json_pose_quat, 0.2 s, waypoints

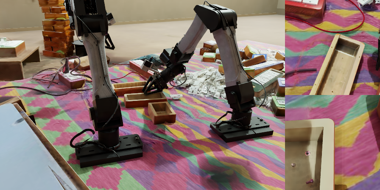R 354 7 38, 3 82 -57, 99 -10 -9, 40. L 451 143 226, 23 -73 -64, -94 -34 5, 39. Camera -664 317 462, 89 -26 -38, -28 -96 0
{"right": {"position": [0.354, 0.007, 0.038], "rotation": [0.342, -0.669, -0.579, -0.316], "gripper": 0.040}, "left": {"position": [0.451, 0.143, 0.226], "rotation": [0.262, 0.748, -0.511, 0.333], "gripper": 0.039}}

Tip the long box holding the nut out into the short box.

{"right": {"position": [0.349, 0.004, 0.028], "rotation": [0.341, -0.678, -0.575, -0.304]}, "left": {"position": [0.443, 0.145, 0.227], "rotation": [0.263, 0.762, -0.499, 0.317], "gripper": 0.040}}
